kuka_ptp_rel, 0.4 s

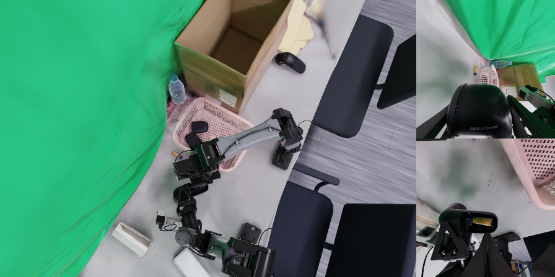R joints 46 109 100 -72 -11 92, 248 79 154, -4 25 -97, -71 -69 -15, 0. L joints 9 85 11 54 53 -61, 305 148 103, 69 -69 -22, 0 -31 95, 76. Camera 171 189 1200, 12 -25 -96, -90 -44 0

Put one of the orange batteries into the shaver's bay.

R: PTP_REL {A1 -0.72, A2 0.39, A3 -2.08, A4 1.87, A5 1.10, A6 -2.44}
L: GRIP(34.9)
